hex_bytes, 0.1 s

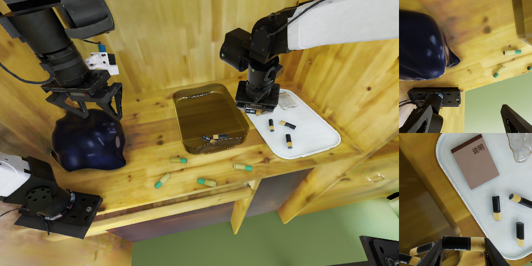R 138 346 386, 12 94 31, 95 -2 -31, 49. L -241 238 280, 0 100 -1, 98 0 -17, 85. Camera 439, -6 75 66, 100 7 0

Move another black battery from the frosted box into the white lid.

85489082C7E67F186B99C800800800800800800198
